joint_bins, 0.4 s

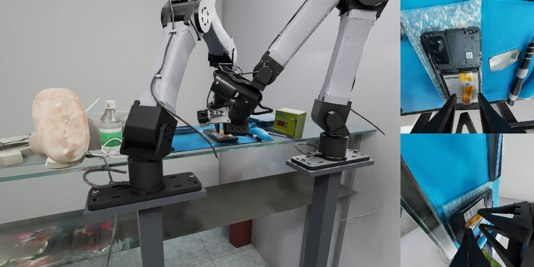R joints 57 81 29 -8 40 -33, 237 -54 44, 73 -3 -68, 66 -18 73, 0. L joints -45 124 98 -63 3 -37, 291 -68 41, -3 -3 -100, -14 -99 4, 40. Camera -402 269 222, 91 -33 -25, -34 -94 0

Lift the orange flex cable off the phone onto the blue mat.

130 136 123 141 129 129 0 128 129 121 137 128 129 110
